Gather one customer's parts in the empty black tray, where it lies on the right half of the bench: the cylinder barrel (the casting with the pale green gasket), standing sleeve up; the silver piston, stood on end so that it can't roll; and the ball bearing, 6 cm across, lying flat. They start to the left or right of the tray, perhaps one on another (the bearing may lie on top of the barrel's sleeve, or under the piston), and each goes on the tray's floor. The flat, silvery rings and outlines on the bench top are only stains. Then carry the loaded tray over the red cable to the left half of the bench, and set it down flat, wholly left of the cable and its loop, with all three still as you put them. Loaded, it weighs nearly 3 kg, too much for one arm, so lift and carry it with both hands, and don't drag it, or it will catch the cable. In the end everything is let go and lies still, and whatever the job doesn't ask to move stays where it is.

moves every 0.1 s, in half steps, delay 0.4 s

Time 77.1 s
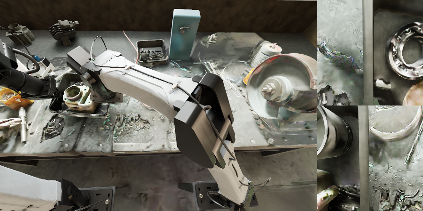C560 R451612320476592531597523505006 L400610322510594532599487509008

R520564495504512484495 L526566528502516487492
R524562490501512483495 L529566525498516485492
R526562489501512483495 L531566524498516485492
R526562489501510483495 L531566524498514485492
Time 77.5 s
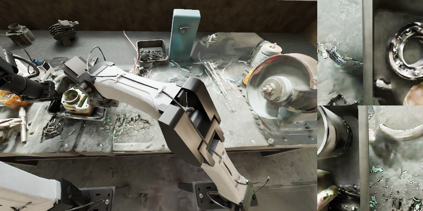C560 R448618321476591533597524504006 L397615324508594533599488507008

R527564491500510481495 L532568523498514485492
R527562491500510481495 L531568521498514485492
R527560491500510481495 L531566521500514484492
R527554491501510483495 L532560523500514484492
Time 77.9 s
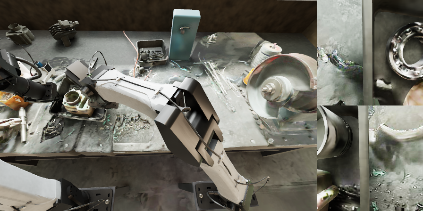C560 R448621321476591533597524503006 L397618325508594534599489506008

R527550491501510483495 L532552523500514484492
R527544491501510483495 L532548523500514484492
R527544491501510483495 L534548522500514484492
R527544491501510483495 L534548522500514484492
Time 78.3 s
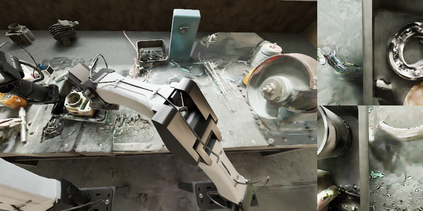C560 R448624321477591533597524503006 L397621325508594533599489506008

R527544491501510483495 L534548522500514484492
R527540491501508483495 L530544519498512485492
R523530496502506485495 L525532515499508487492
R519518500504502488495 L518514510500504488492
